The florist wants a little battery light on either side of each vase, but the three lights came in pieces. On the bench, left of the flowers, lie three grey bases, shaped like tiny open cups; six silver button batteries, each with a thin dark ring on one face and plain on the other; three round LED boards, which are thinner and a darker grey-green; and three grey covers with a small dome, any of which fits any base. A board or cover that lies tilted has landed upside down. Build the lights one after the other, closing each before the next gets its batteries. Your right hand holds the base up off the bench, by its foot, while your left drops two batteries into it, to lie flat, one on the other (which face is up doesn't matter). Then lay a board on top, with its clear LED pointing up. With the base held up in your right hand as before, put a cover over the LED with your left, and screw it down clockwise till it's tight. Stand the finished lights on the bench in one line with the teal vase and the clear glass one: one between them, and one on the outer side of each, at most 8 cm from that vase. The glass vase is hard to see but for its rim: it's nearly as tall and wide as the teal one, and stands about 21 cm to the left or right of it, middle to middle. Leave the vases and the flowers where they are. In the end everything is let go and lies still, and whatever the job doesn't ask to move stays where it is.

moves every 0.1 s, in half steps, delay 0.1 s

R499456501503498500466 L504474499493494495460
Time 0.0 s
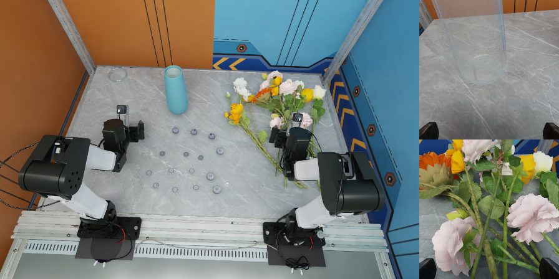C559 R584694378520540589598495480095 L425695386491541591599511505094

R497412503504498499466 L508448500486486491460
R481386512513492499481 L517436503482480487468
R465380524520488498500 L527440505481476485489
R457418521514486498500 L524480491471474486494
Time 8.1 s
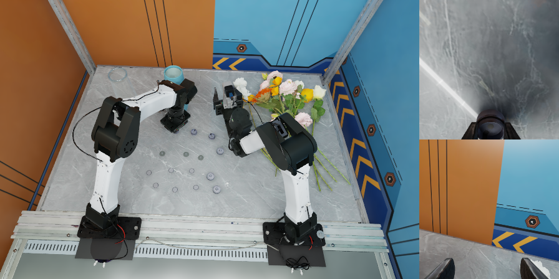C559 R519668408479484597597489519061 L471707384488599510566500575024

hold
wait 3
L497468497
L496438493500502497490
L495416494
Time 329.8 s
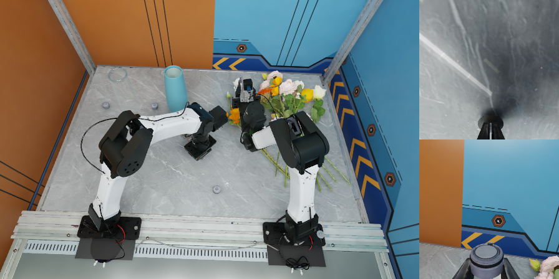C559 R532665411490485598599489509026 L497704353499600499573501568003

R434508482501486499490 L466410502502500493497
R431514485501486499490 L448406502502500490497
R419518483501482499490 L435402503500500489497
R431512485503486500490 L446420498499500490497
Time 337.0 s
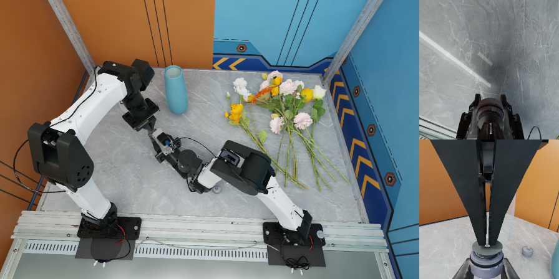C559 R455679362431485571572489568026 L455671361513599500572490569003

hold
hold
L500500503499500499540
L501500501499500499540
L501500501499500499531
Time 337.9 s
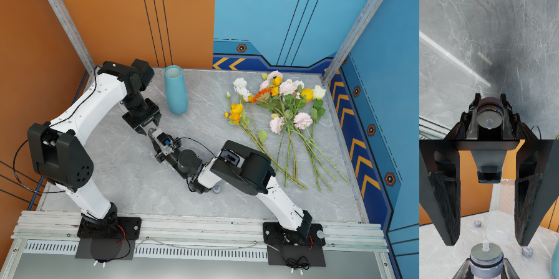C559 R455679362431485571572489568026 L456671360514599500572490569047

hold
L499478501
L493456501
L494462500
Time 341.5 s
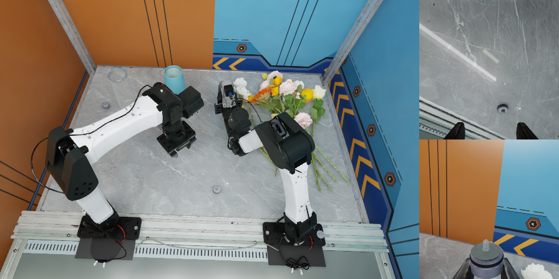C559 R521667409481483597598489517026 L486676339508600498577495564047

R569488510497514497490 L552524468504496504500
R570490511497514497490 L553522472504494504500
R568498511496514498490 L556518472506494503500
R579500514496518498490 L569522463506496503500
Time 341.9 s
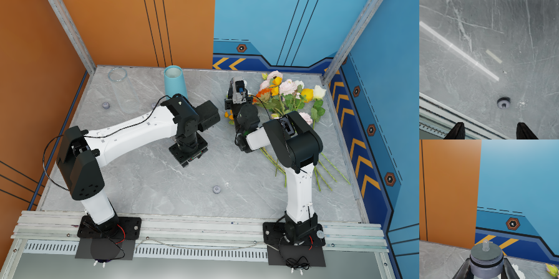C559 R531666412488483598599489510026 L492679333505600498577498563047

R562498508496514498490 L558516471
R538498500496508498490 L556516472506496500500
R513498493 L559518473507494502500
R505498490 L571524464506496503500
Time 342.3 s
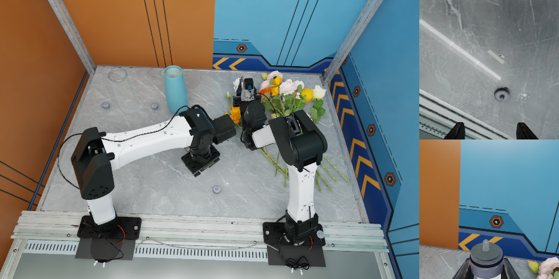C559 R539666415494483598599489504026 L501682327503600498578499562047

R505498490 L555520471
R505498490 L542532478504496502500
R505496493 L533538486504494502500
R503498497 L533544486504496502500
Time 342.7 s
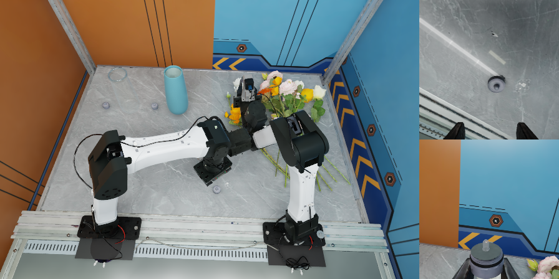C559 R539665414494484599599489504026 L509687323501600498579500561047

R501504499 L532546484
R501506499 L522532488
L512528495
L504530496
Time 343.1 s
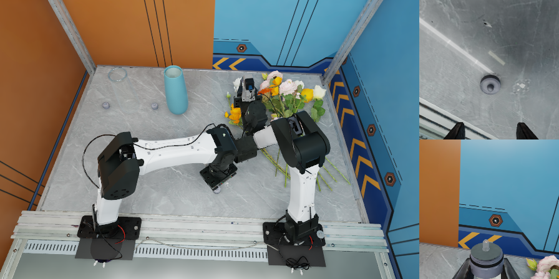C559 R539666413494485599599489504026 L513692321501600499579500562047

L499534496
L500534494
L502532496
L500532494
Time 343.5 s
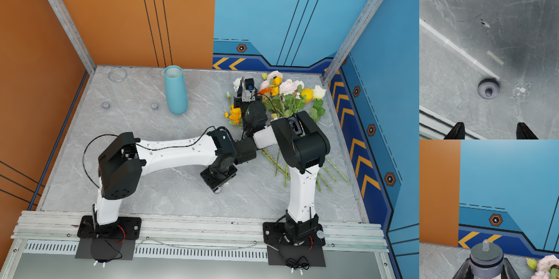C559 R539666413494485599599489504026 L513695321501600499579500562047

L500532494
L497530494
L500522494
L497518494
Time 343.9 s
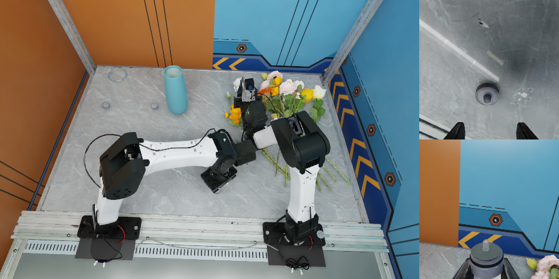C559 R539666413494485599599489504026 L513698321502600499579500562047

L497514494
L497512494
L496512493
L495512494
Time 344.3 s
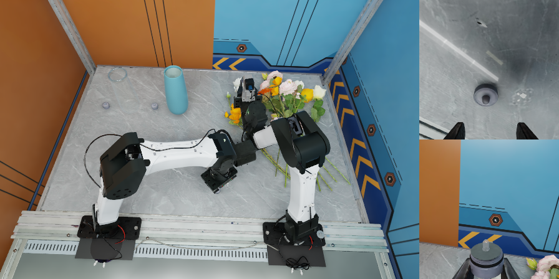C559 R539666413494485599599489504026 L514698321502600499578499562047

L495512494
L497508497
L499504499
hold
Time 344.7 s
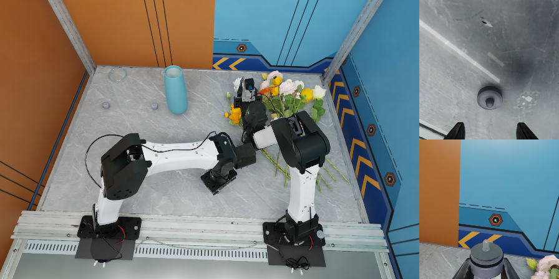C559 R539666413494485599599489504026 L513700320500600500578500562047

hold
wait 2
L500512500
L499524501
L499530501
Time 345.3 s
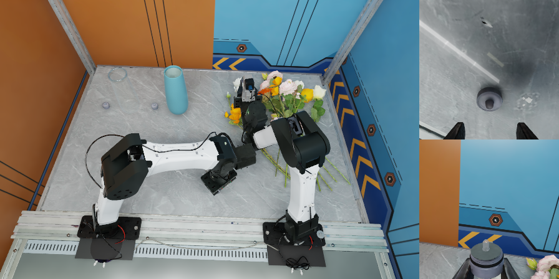C559 R539666413494485599599489504026 L513701320500600500578500562047

L501524501
L506520503
L506516503
L503518503
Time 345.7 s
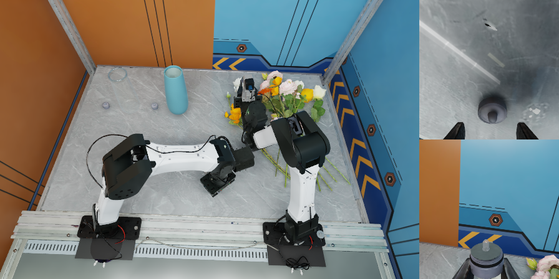C559 R539666413494485599599489504026 L513704320500600500578500562047

L500520503
L503520503
L503518503
L503512503
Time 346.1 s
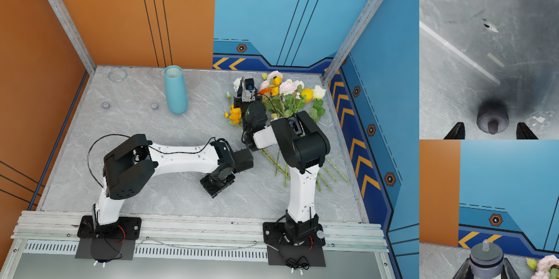C559 R539666413494485599599489504026 L513707320500600500578500562047

L501508504
L503504503
L500502503
hold
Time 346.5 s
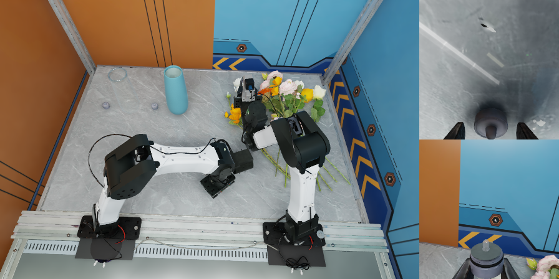C559 R539666413494485599599489504026 L513708320501600500578500562047

hold
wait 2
L499502501500500500468
L500502500500500500468
L500502500500500500483
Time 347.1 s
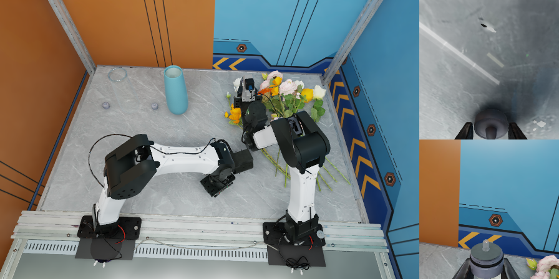C559 R539666413494485599599489504026 L513708320500600500578500562029

L501500501500500500487
L500500500500500500487
L500500500500500500487
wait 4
L496470504
L491442508500496500490
L487416509
L474402522500484494490
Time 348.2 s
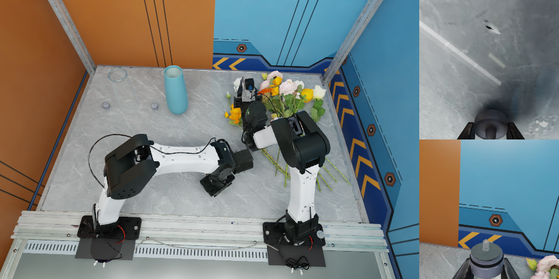C559 R539666413494485599599489504026 L512706320498600499578502563029

L456396532500474492490
L445400535500468492490
R471502492500494500490 L438414536497466491490
R441502484500488500490 L434430531495466494490
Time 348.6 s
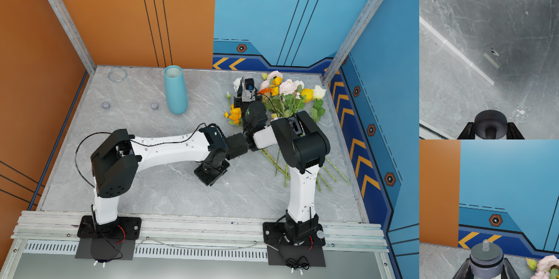C559 R539666413494485599599489504026 L506694327502600501569498572029

R420502476500482500490 L431440529495466494490
R408508474500480500490 L430442527495466494490
R410514477500480500490 L431440526495466491490
R412520481500482500490 L432438527495466491490
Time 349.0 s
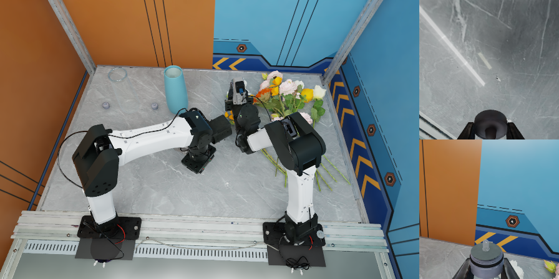C559 R526665409485484598598489514026 L495688335503600500555499583029

R412528481500482500490 L432440527495466491490
R409534481499480499490 L434442526495466491490
R409534478499480499490 L435440524493466490490
R409530475500480500490 L437438526495466488490
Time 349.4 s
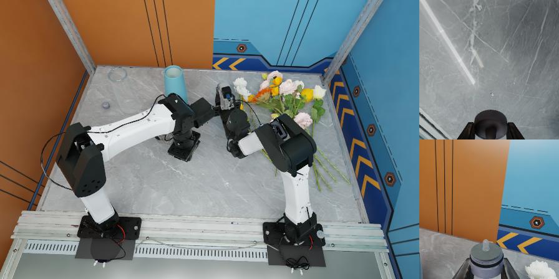C559 R513668405475485596597489524026 L484682342505600499539499592029

R406528472500480500490 L438436527498466489490
R406530470500480500490 L442430529499468487490
R434526482500486500490 L464440517500478489490
R437526479500486500490 L464440517500478489490
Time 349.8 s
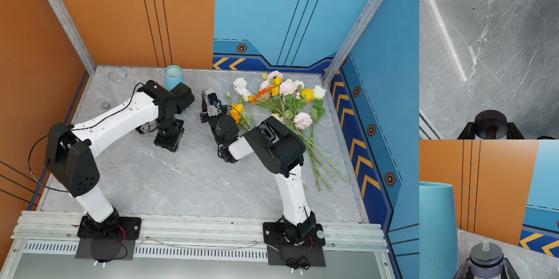C559 R499671399465484592594489533026 L474677349507600498522500597029

R433528475499486499490 L460442518499476487490
R419530466499482499490 L450436525499470487490
R432528471499484499490 L460444518500476489490
R435530471499484499490 L464444514502480490490
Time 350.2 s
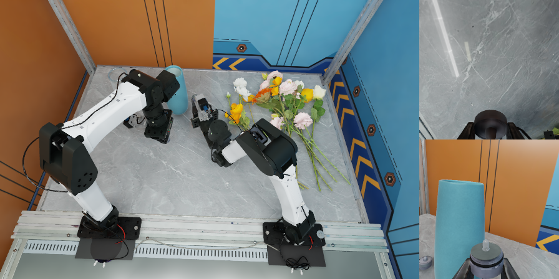C559 R489673394458484589591489540026 L466672355509600499509501600029

R435530468499484499490 L461444514499482490490
R422532460500482500490 L454440524500478489490
R432530465499484499490 L460450518500482492490
R432526459499484499490 L473472509497492494490
